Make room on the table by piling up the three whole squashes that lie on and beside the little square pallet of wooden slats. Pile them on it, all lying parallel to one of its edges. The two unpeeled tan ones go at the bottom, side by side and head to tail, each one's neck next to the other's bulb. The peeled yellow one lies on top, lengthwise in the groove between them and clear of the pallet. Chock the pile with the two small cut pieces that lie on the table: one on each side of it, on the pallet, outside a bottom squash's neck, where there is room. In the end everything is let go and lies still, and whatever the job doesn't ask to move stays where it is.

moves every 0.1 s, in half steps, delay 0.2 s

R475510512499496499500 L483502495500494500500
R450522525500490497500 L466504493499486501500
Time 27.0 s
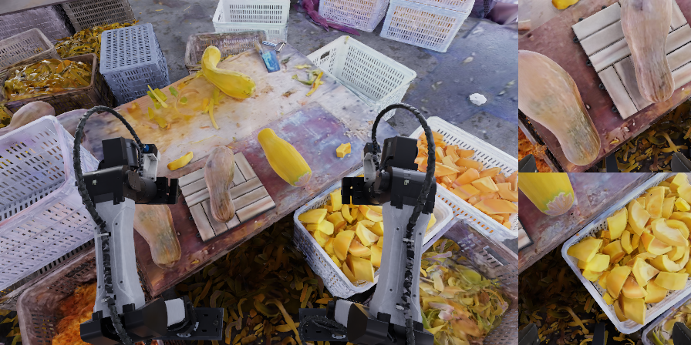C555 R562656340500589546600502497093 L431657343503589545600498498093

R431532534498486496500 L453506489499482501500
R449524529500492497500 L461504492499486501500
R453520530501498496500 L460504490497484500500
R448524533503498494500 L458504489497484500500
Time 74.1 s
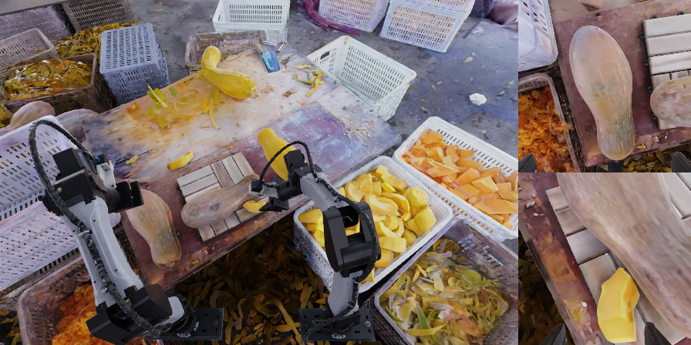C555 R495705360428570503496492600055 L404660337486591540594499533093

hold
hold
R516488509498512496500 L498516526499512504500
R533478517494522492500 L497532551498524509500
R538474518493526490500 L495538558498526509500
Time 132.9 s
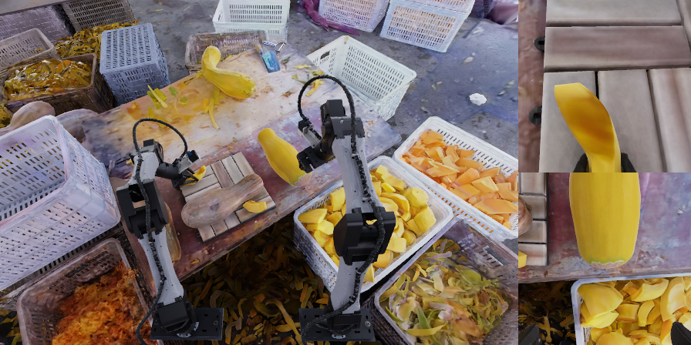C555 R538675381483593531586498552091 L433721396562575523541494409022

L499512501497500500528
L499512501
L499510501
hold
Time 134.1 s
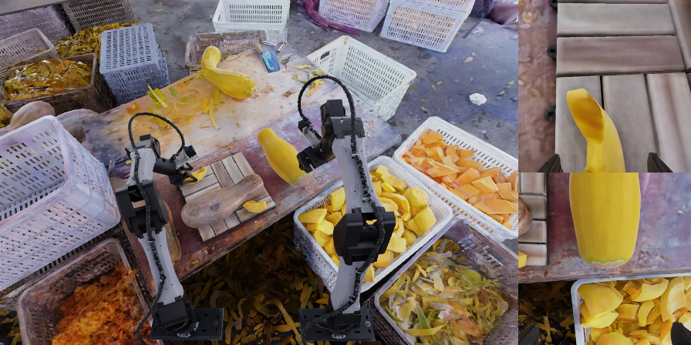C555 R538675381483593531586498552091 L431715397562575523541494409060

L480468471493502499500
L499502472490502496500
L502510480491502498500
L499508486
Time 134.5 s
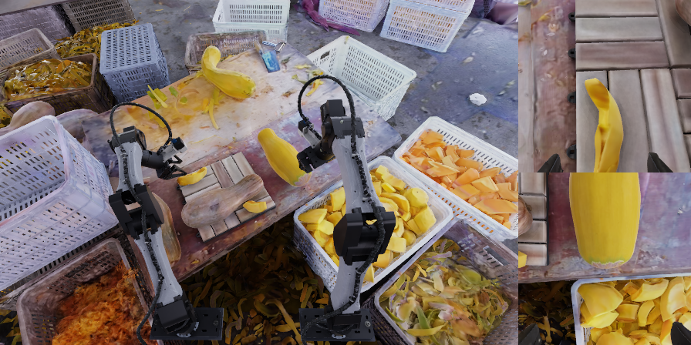C555 R538675381483593531586498552091 L425703395561575524542495409060

L500504489
L500504492
L497500494
L497500497
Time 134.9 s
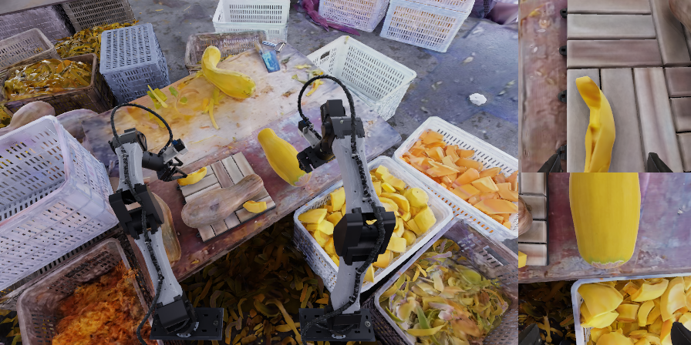C555 R538675381483593531586498552091 L426704394562575522541493409060

L497498497
L496498499
L496496502
L494492503
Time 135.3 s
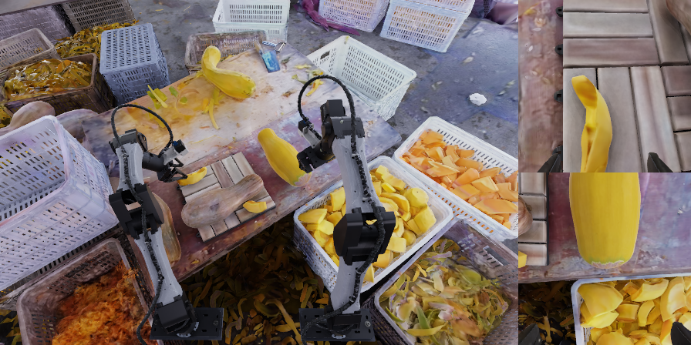C555 R538675381483593531586498552091 L426705394562575521540492409060

L496492502
L497492503
L497492503
L499492504
L500492503
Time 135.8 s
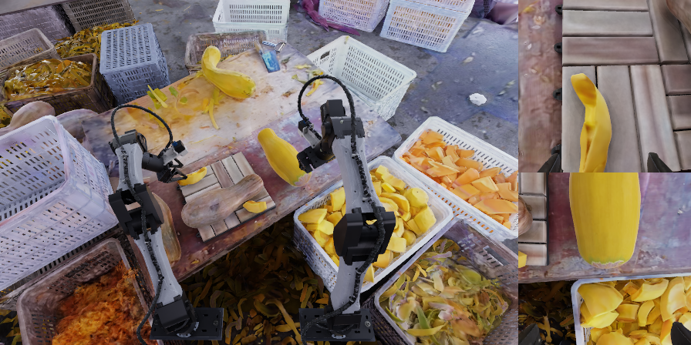C555 R538675381483593531586498552091 L425705393562576521541492409060

L492480482499486501500
L486470460494470503500
L480458439492458503500
L475448442496450504500
L475454444497448506500
L479470440494446503500
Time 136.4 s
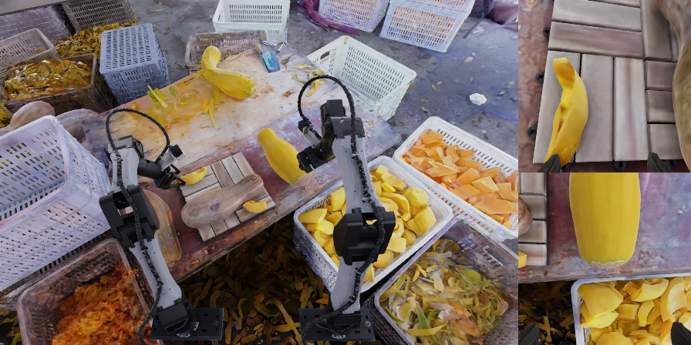C555 R538675381483593531586498552091 L424701383558577525554486417060

L482480437492446503505
L483482436492444503505
L485480437494444503509
L483482436494444503506
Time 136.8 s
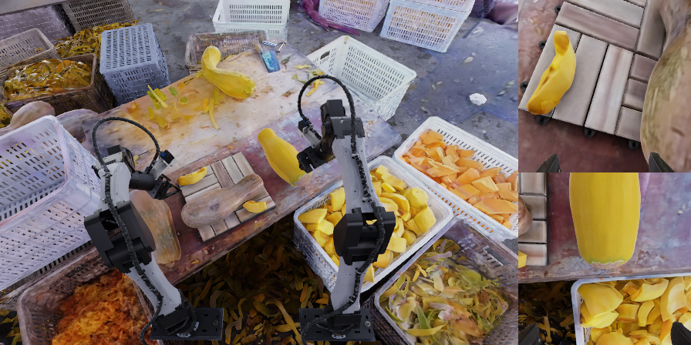C555 R538675381483593531586498552091 L422696369549580535573484434065

L483486438494444503509
L482490440492444503506
L482496440492442503508
L480498439492442503505
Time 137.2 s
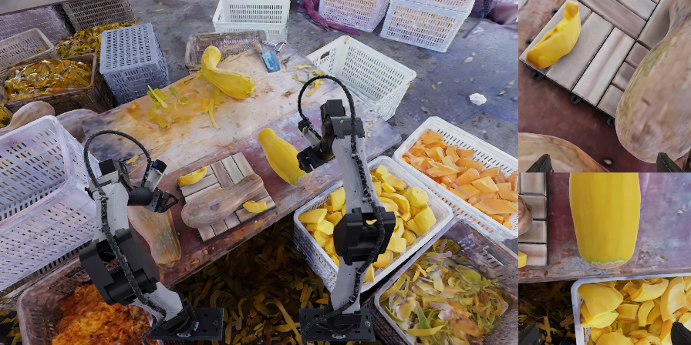C555 R538675381483593531586498552091 L421692357537582543588483456076

L480506439492442500508
L478510441492442500506
L479518443492442500508
L479522443489444500505
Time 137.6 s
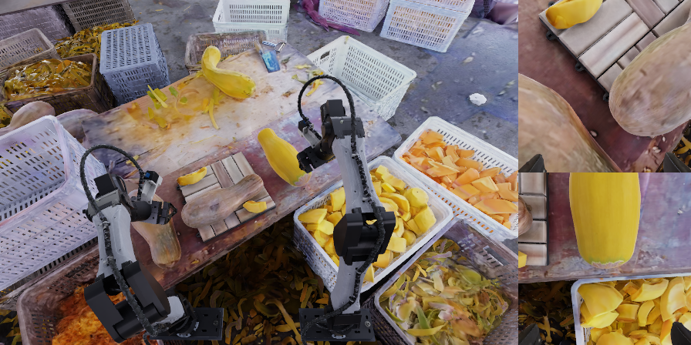C555 R538675381483593531586498552091 L420691345524585548597483481085

L479526443489444500505
L478528444490442502500
L479534446490444502500
L480532454493450502500
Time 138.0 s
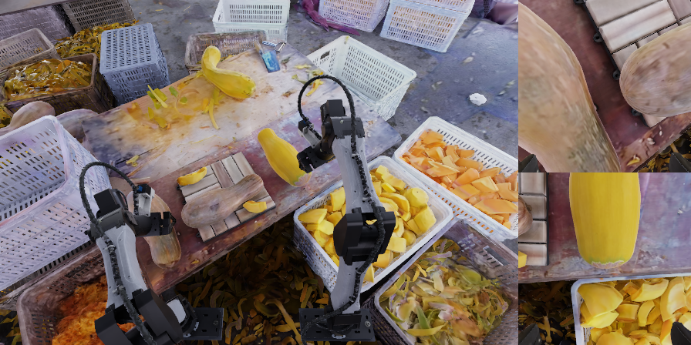C555 R538675381483593531586498552091 L419694335512587547598483507092

L477530466493456502500
L481522482496468502500
L482518487499474501500
L484518488500476503500
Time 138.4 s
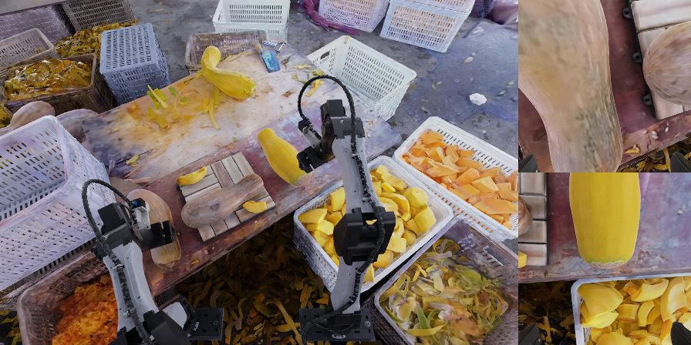C555 R538675381483593531586498552091 L418698328503589545595484526092

L485518486500478503500
L487516488500480503500
L485516489500480503500
L487516491500480503500
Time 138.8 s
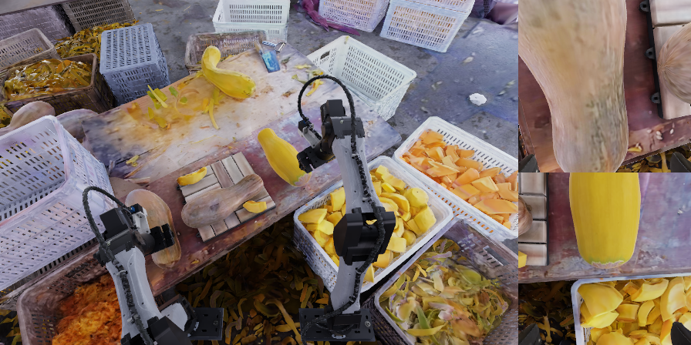C555 R538675381483593531586498552091 L417700325499590543592484535092

L487516491499482504500
L486512495500486503500
L487510499500488503500
L489508503500492503500
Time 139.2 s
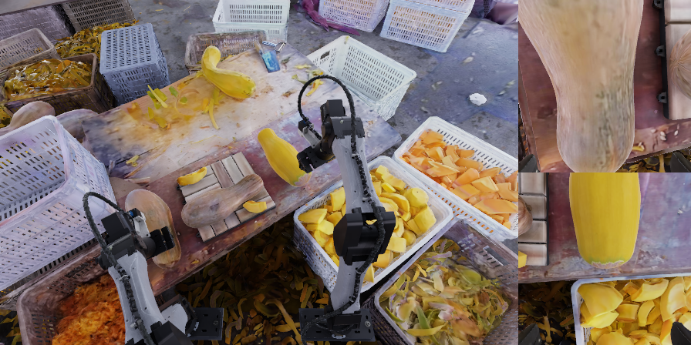C555 R538675381483593531586498552091 L417701322496591542590485541092

L492508503502494504500
L493508505502494504500
L493506505
L493504505
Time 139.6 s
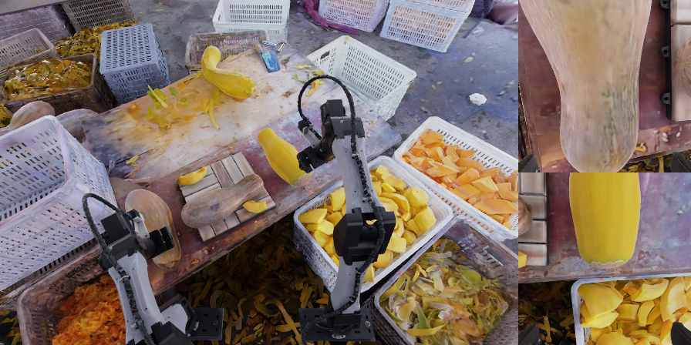C555 R538675381483593531586498552091 L416702322495591542589485544092

L495502506
L497502503
hold
hold
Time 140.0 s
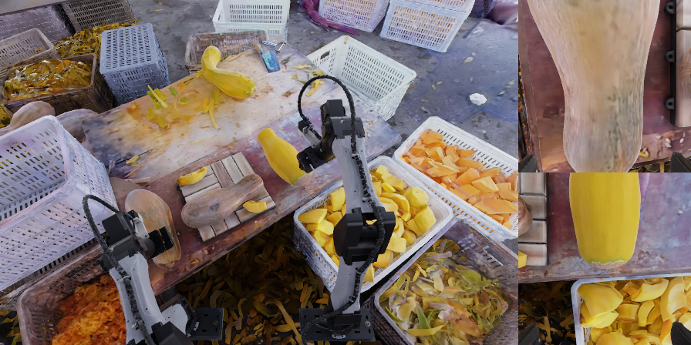C555 R538675381483593531586498552091 L415702322493590542588486546092

hold
hold
L500528511
L497554524
L495558526
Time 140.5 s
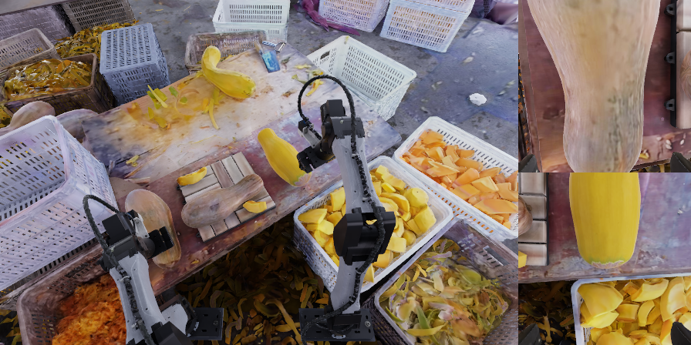C555 R538675381483593531586498552091 L415703323492590543588486545092

L489554530
L484540535506500503500
L484538535506500503500
L488530527
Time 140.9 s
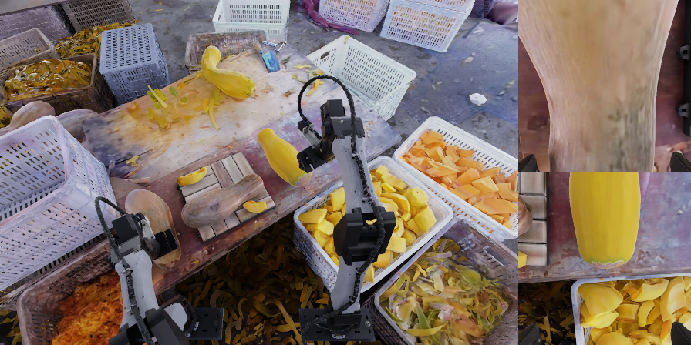C555 R538675381483593531586498552091 L416712325495591540588486545092

L490522526504500504500
L491518522504500504500
L491518519
L492518514
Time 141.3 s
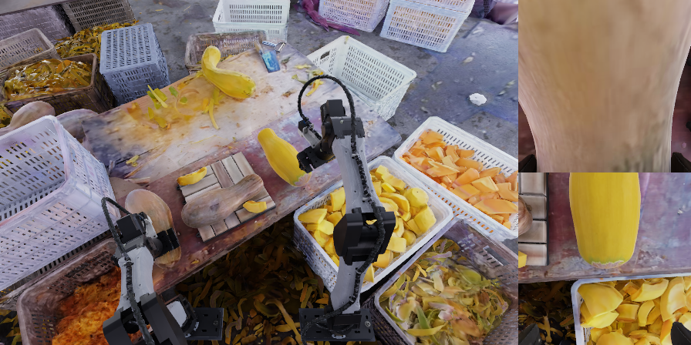C555 R538675381483593531586498552091 L415718329494591541589486544092

L493518513
L495518512
L495518512
L495514509
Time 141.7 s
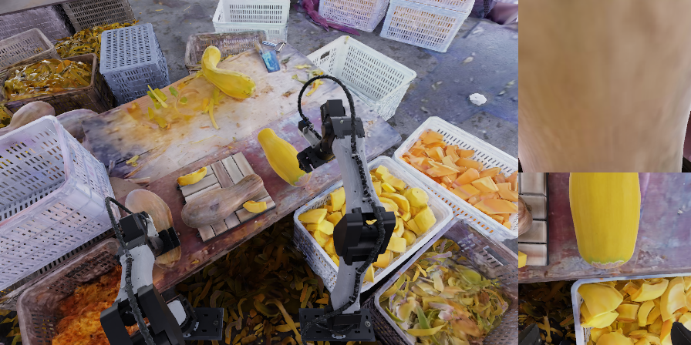C555 R538675381483593531586498552091 L414721330493591542589486544092

L496510507
L497506503
L499504501
L500504500
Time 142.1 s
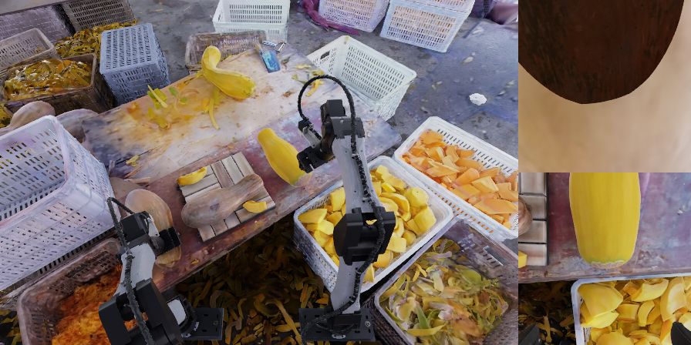C555 R538675381483593531586498552091 L414722331493590543589486544092

L499504499
L499504499
hold
hold
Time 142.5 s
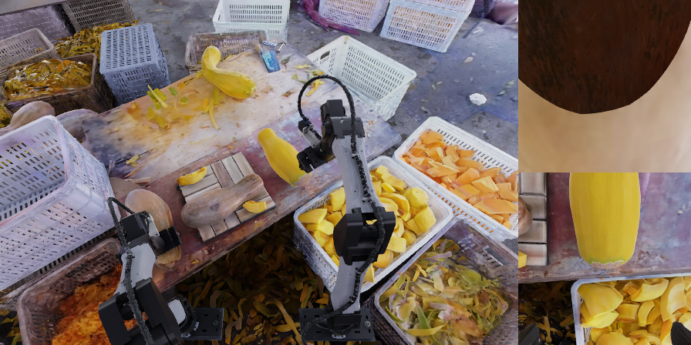C555 R538675381483593531586498552091 L414722331493590542589486544092

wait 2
L500502500499500499462
L501502499499500499462
L500502500500500500464
L501504499499500499464
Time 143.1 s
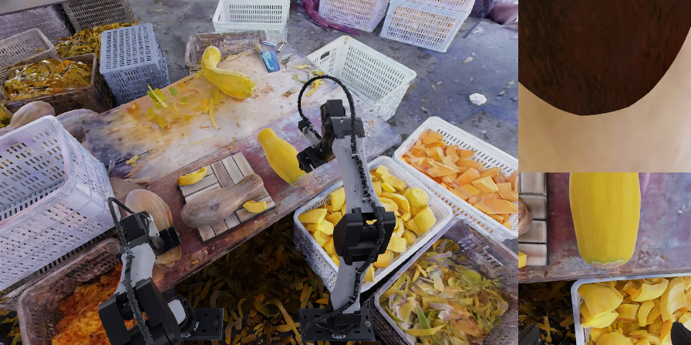C555 R538675381483593531586498552091 L414722331493590542588486544092

L500502500500500500464
L501456499491504489490
L500408497482508481490
L501364496475512474490
L504332493476514470490
L506356500494512480490
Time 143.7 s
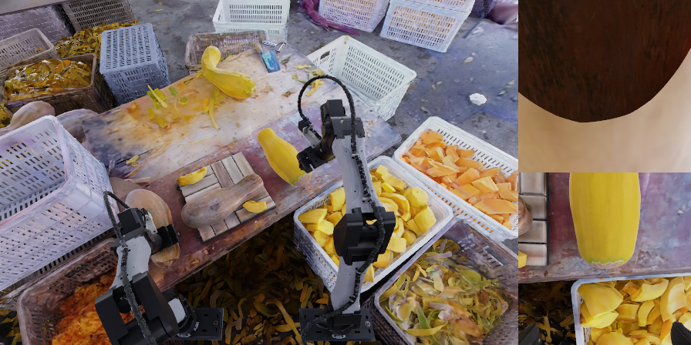C555 R538675381483593531586498552091 L413717330501595530588485545092

L501336520506516484490
L496360540525516496490
L488326557527518492490
L483350566541514500490
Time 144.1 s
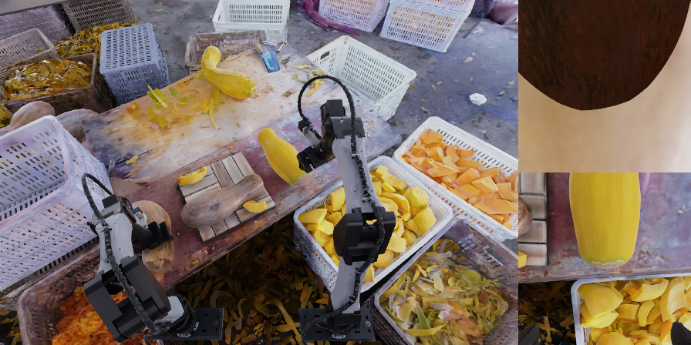C555 R538675381483593531586498552091 L416706322519598503585482549092

L482368570547512505490
L487396567554510509490
L497410557550510508490
L499412554548510506490
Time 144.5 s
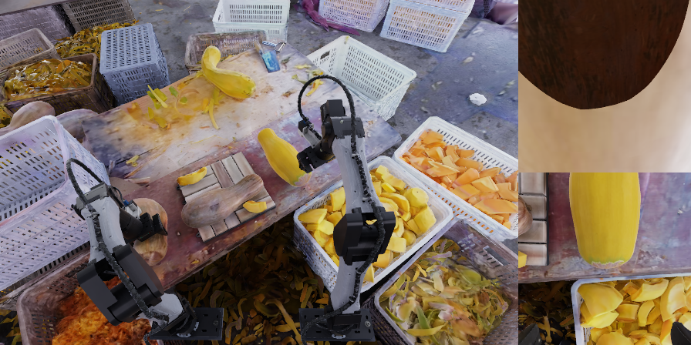C555 R538675381483593531586498552091 L414698324522598499586481548092

L497412557550508508490
L494414563551508509490
L493418561550506511490
L495428553543504510490
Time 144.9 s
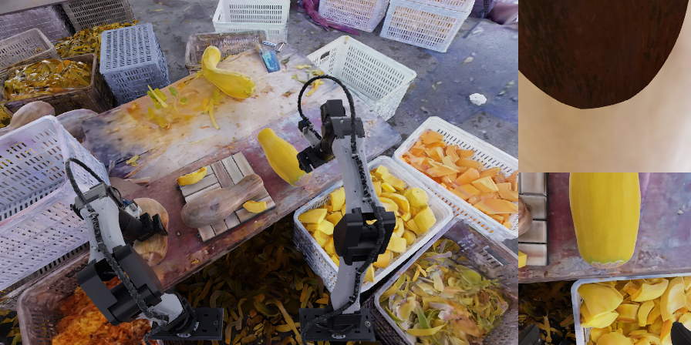C555 R538675381483593531586498552091 L414696324524597500586479546092

L497446541534502507490
L500466530524500503490
L499488521514500499490
L496500516506500500490
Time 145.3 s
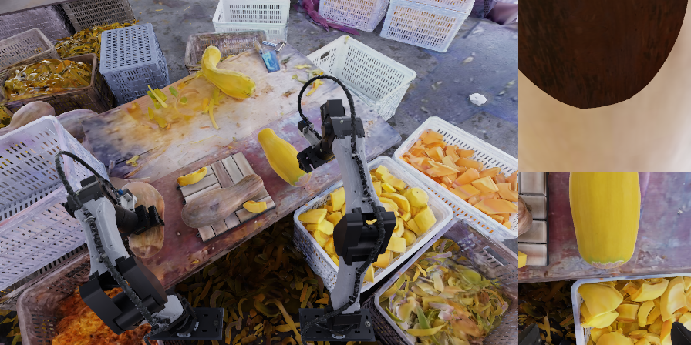C555 R538675381483593531586498552091 L414688328520597516588476541092

L493502513
L493504513
L493504513
L493502513
L493502510
L495502509
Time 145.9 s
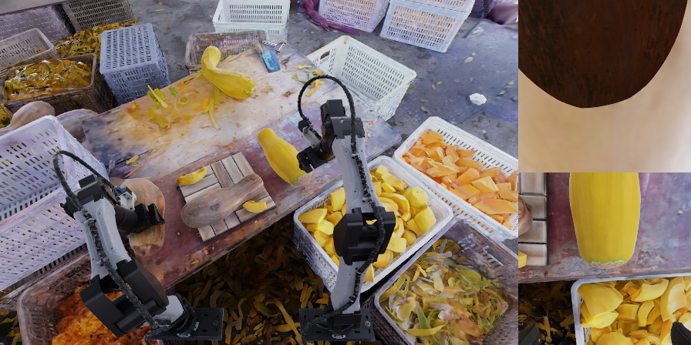C555 R538675381483593531586498552091 L414687329520596517588475540092

L496502507
L497504506
L499502504
hold
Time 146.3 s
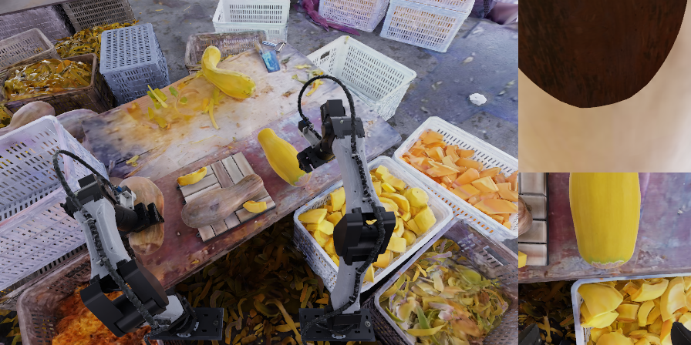C555 R538675381483593531586498552091 L414688330519596518588475540092

hold
hold
hold
hold
hold
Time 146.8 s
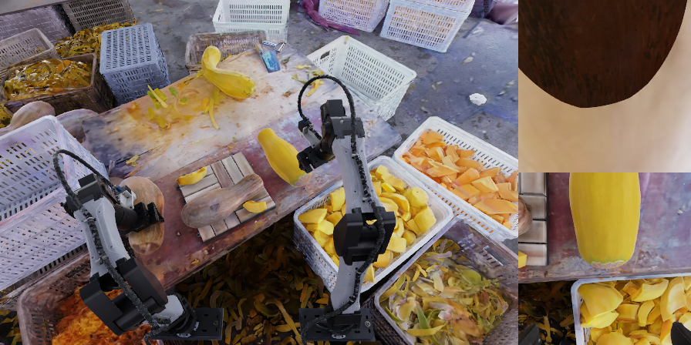C555 R538675381483593531586498552091 L414688330519596518588475540092

hold
L506500517503514500490
L511498535504528501490
L515498552506542503490
L521498560509552505490
L525498558510556504490
L526498554510556504490
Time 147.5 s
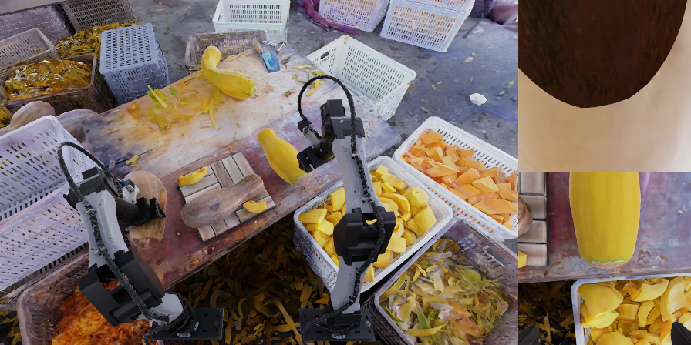C555 R538675381483593531586498552091 L414688336521596517592475531092

L525498553509554502490
L526498551509554502490
L532498551509554502490
L535498548507554501490
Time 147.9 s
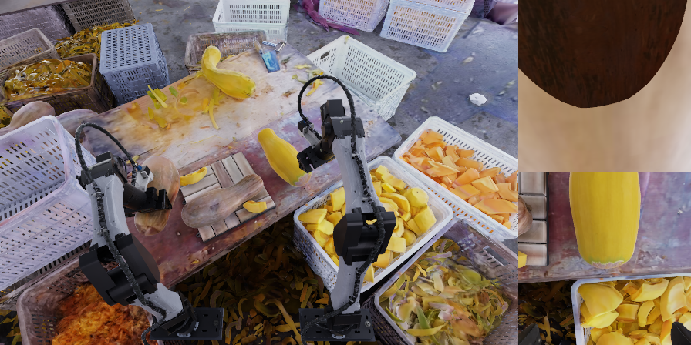C555 R538675381483593531586498552091 L417688348522596515597477502092

L539498546506556503490
L540498545506556503490
L541500541504554501490
L542500534503554503490
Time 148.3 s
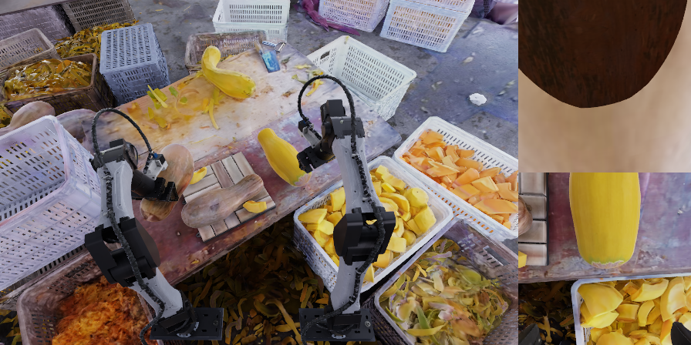C555 R538675381483593531586498552091 L421689359523596514595480476092

L542502531500554503490
L544502526500554503490
L546504526500552503490
L548504522500552503490
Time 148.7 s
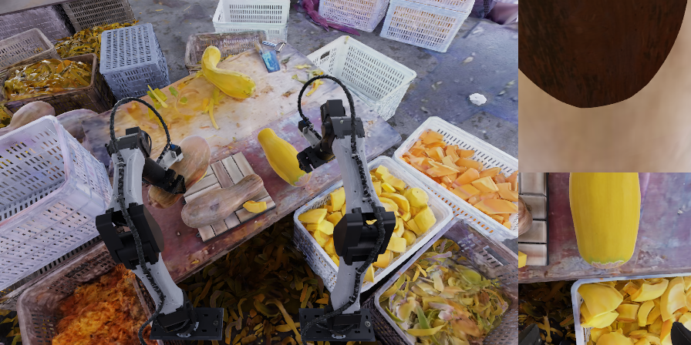C555 R538675381483593531586498552091 L426691370523597511586486451092

L550504519499552501490
L553502516499552501490
L553502511497548500490
L551500501496542499490
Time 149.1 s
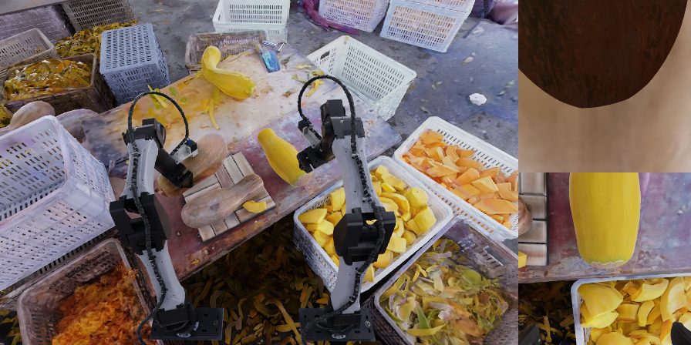C555 R538675381483593531586498552091 L431695379520597510571492430092

L545498490494536497490
L531492475491522495490
L527490471490518493490
L527490468488514492490
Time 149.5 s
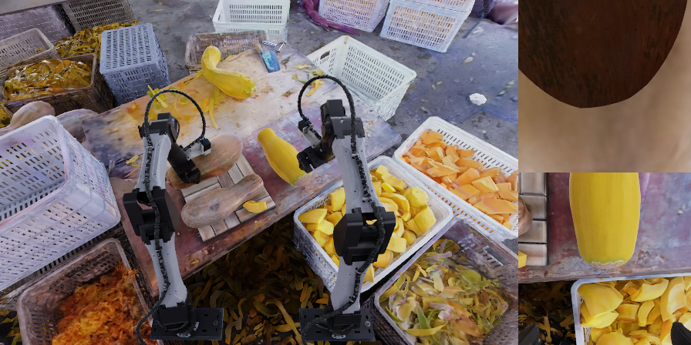C555 R538675381483593531586498552091 L437697386519598510555498416092

L526490472490512493490
L529492472490512493490
L529492472488512492490
L533492473488512492490
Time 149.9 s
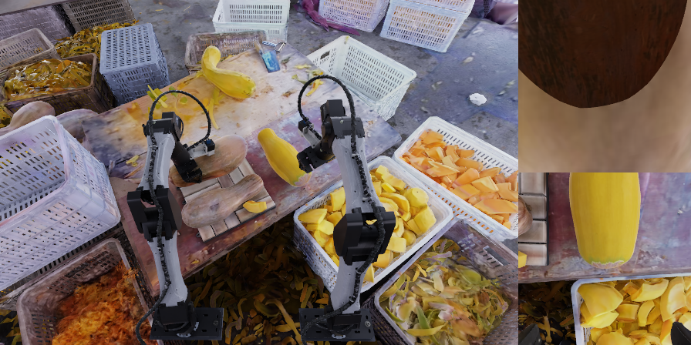C555 R538675381483593531586498552091 L438698387518598509549499413092

L536490470488512492490
L531488463487506491490
L525484458485504489490
L519482455485500489490
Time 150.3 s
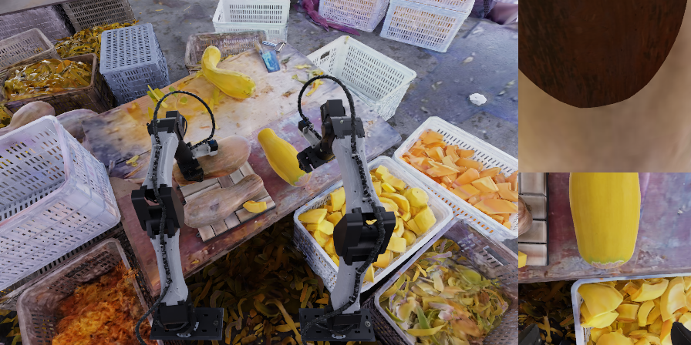C555 R538675381483593531586498552091 L439699390517598510543501410092

L518482457485498489490
L519484455484496488490
L518484454484496488490
L518484457485496489490
